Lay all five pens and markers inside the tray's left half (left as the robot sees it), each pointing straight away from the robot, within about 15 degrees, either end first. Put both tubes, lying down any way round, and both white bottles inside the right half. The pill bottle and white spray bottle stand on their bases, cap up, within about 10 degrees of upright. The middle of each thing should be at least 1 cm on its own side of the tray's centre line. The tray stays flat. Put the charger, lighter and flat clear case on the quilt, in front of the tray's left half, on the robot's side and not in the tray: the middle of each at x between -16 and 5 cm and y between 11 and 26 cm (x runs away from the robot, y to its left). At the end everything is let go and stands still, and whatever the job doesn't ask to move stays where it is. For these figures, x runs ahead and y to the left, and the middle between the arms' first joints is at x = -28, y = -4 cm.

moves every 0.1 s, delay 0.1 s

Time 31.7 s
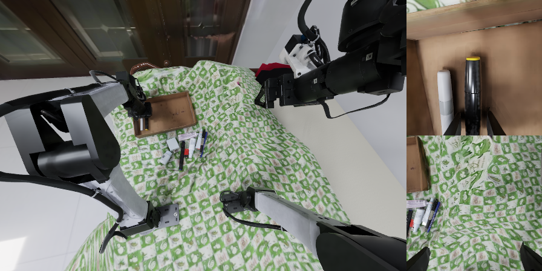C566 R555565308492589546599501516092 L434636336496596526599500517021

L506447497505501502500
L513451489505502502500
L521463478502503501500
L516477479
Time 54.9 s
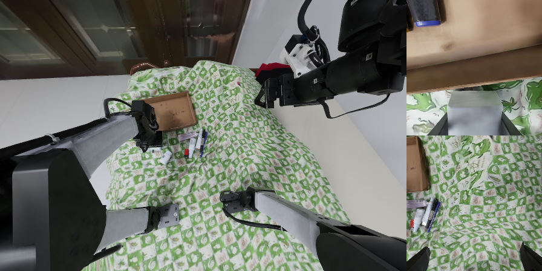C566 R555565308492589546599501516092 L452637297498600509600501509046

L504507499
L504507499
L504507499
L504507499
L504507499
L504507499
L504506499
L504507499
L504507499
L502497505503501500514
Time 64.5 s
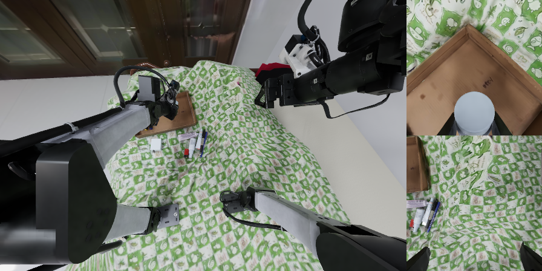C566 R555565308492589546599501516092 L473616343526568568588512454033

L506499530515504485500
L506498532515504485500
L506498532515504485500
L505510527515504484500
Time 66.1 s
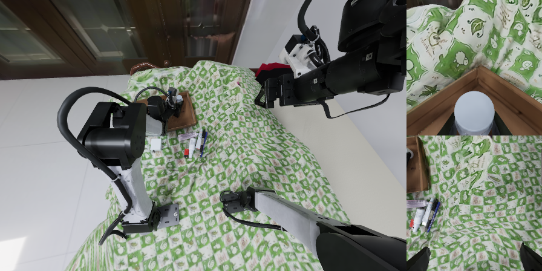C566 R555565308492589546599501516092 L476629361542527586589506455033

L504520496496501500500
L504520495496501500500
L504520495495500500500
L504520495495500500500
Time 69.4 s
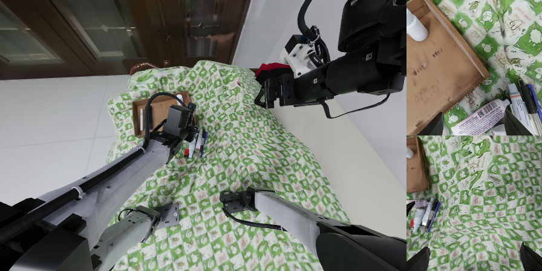C566 R555565308492589546599501516092 L492623313516579559592509463060

L514476490497490500500
L513482485493489501500
L517487479489490500500
L518490480489489499500
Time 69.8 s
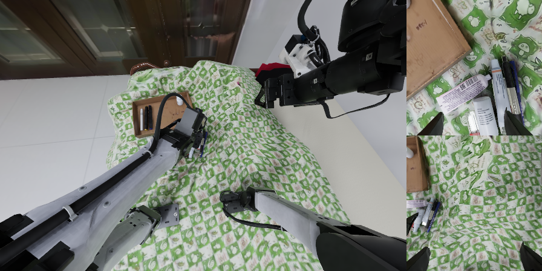C566 R555565308492589546599501516092 L496622303509588547594508467060

L519493478487489498500
L521496475485489498500
L521497477485488497500
L522499480487488496500
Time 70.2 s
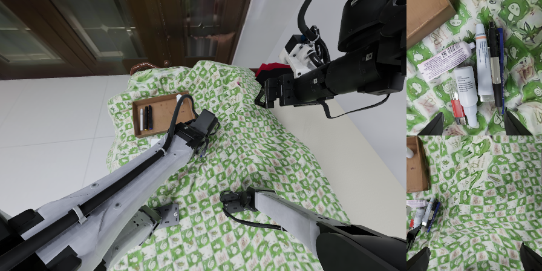C566 R555565308492589546599501516092 L500624293502596528597506475060

L518498487491490495500
L515502496497493496500
L513504503501496497500
L511507505502498498500
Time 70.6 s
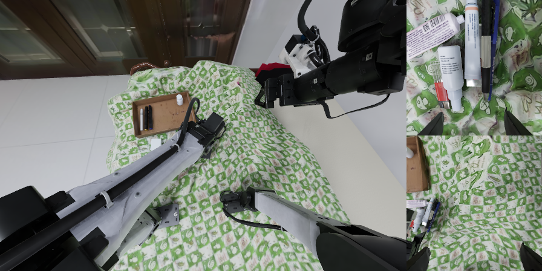C566 R555565308492589546599501516092 L504627289501598521598502482060

L508508504
L505508501
L503509499501500501500
L503508499
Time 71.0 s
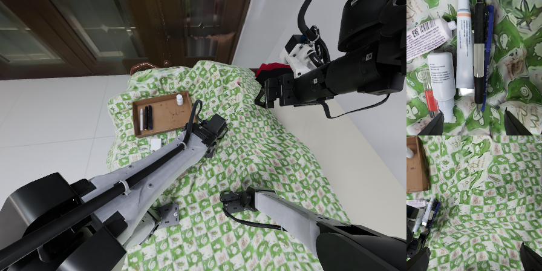C566 R555565308492589546599501516092 L506630290502598522599501483060

L502508500
L501508501501500502500
L501505501
L500502501
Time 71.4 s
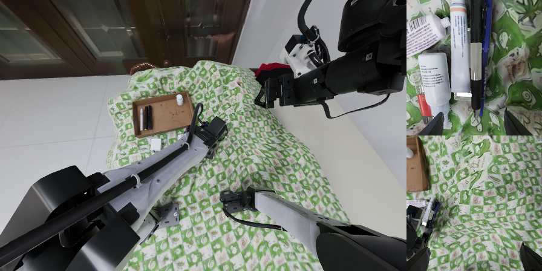C566 R555565308492589546599501516092 L506633289502598521598502483060

hold
L500499502
L500499502
L500499502
L500499502
L500499502
L500499501
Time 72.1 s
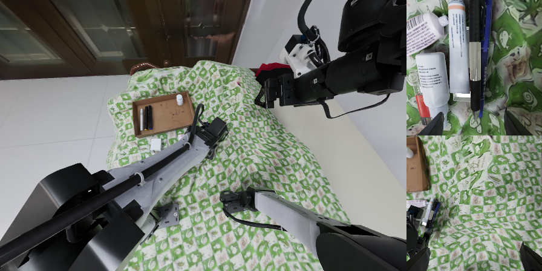C566 R555565308492589546599501516092 L506633290502598521598502483060

L500499501
hold
hold
hold
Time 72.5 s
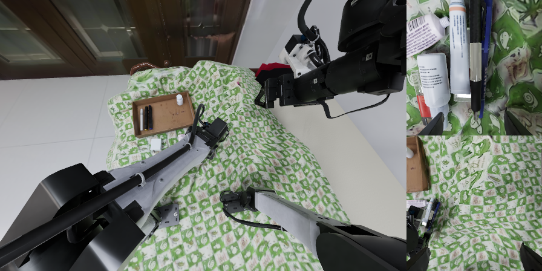C566 R555565308492589546599501516092 L506633290501597522598503483060

L500500501501500500465
L500501501501500500465
L499502500500500500484
L499503498
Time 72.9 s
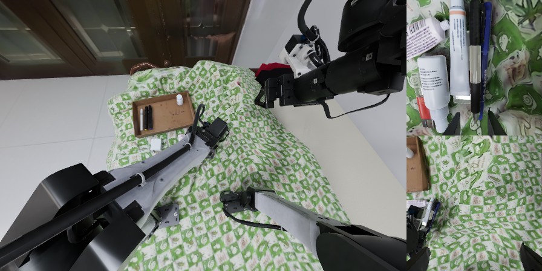C566 R555565308492589546599501516092 L506633290501597523598503483026

L499506499
L500509500
L500510500
L499510500500499501500
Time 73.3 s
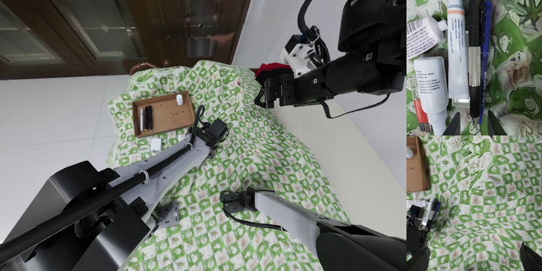C566 R555565308492589546599501516092 L507635291501597523598503483026

L500509500
L499508499
L499506499
L499503499
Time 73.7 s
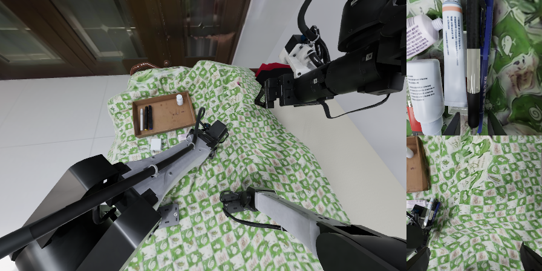C566 R555565308492589546599501516092 L507638291501597524599503484026

hold
hold
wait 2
L500501500500500500482
L500500500500500500482
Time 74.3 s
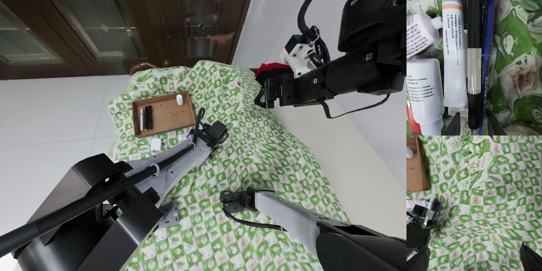C566 R555565308492589546599501516092 L507638291500597524599504484015

L504493505502500498492
L507485509504500497500
L507470508504500497500
L506455508505500496500
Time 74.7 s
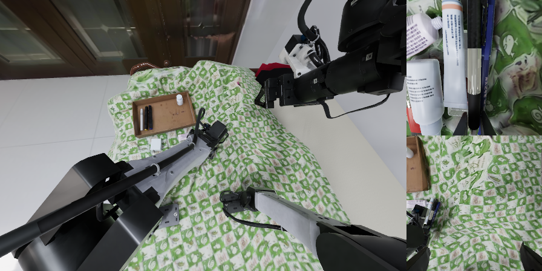C566 R555565308492589546599501516092 L507637290500597523599504484012

L493444517506497494504
L480439526507494492500
L470452531506494493500
L467466531506495494500
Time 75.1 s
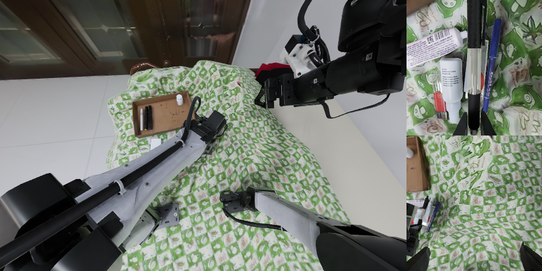C566 R555565308492589546599501516092 L500624295500597526600502491012

L468476527505498495500
L467482525503499496500
L467484526503499497500
L468487527503499497500
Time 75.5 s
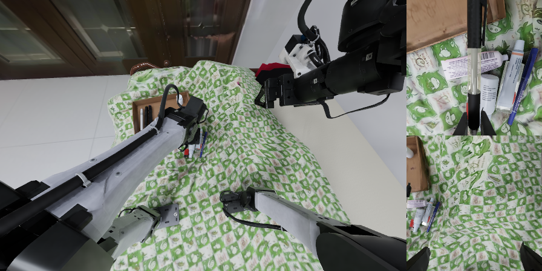C566 R555565308492589546599501516092 L486622303498596527600502500012

L467488527503499497500
L466490527503499497500
L466489528504499497500
L480488522504501497500
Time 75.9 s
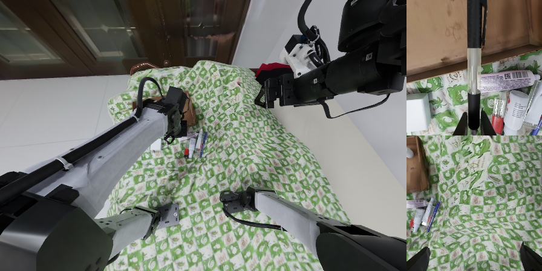C566 R555565308492589546599501516092 L475622309497596527600502505012

L479489522504501497500
L475489525504501497500
L465489529505499497500
L463491528505498497500
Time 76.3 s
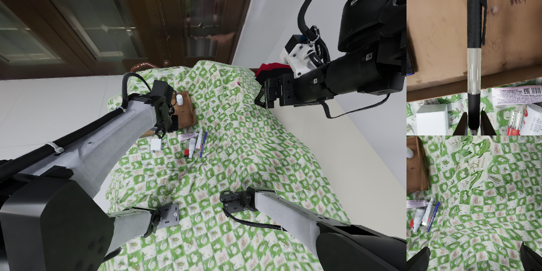C566 R555565308492589546599501516092 L465622314496596528600502509012

L463494527504498497500
L463496526503499497500
L466504524503499497500
L469512522504498497500
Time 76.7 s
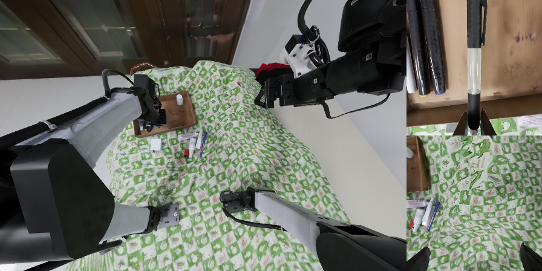C566 R555565308492589546599501516092 L452624320495596528599501516012

L475514518503498496500
L486516512502500498500
L496515509
L502515506502502500500
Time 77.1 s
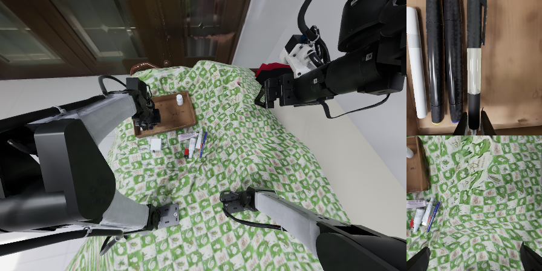C566 R555565308492589546599501516092 L446630325494595531598500519012

L503518500
L503517498
L503511499
L503508499
